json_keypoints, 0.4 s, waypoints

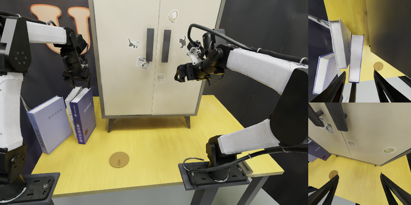R 302 -259 426, 78 21 -59, 26 -97 -1, 91. L 431 204 318, 26 -6 -96, -13 -99 2, 60. Camera -321 -18 683, 84 -15 -52, -14 -99 7
{"right": {"points": [208.2, -284.6, 496.5, 287.2, -205.4, 425.9, 316.0, -312.9, 425.3]}, "left": {"points": [399.5, 210.4, 433.6, 425.7, 163.7, 318.9, 435.9, 243.4, 316.9]}}

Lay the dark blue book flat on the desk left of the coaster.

{"right": {"points": [208.2, -284.4, 496.6, 287.1, -205.1, 425.8, 315.9, -313.1, 425.3]}, "left": {"points": [426.5, 214.4, 415.9, 445.5, 168.8, 299.3, 463.4, 248.0, 299.5]}}
